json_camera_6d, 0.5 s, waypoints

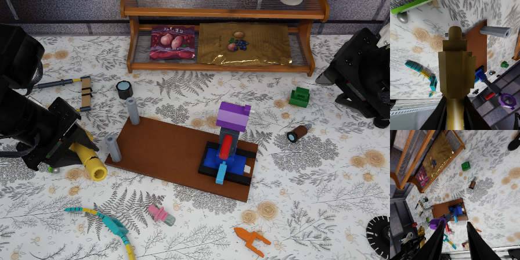R 207 -64 466, -19 6 98, 73 68 10, 41. L -185 38 532, 43 42 80, 62 -78 8, 26. Camera 590, 1 -59 -81
{"right": {"position": [0.207, -0.064, 0.466], "rotation": [0.661, -0.729, 0.175, 0.726, 0.681, 0.096], "gripper": 0.041}, "left": {"position": [-0.185, 0.038, 0.532], "rotation": [-0.657, -0.463, 0.595, 0.620, -0.781, 0.077], "gripper": 0.026}}

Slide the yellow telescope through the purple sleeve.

{"right": {"position": [0.016, -0.028, 0.445], "rotation": [0.453, -0.816, 0.358, 0.681, 0.576, 0.452], "gripper": 0.041}, "left": {"position": [-0.185, 0.038, 0.532], "rotation": [-0.657, -0.463, 0.595, 0.620, -0.780, 0.077], "gripper": 0.000}}
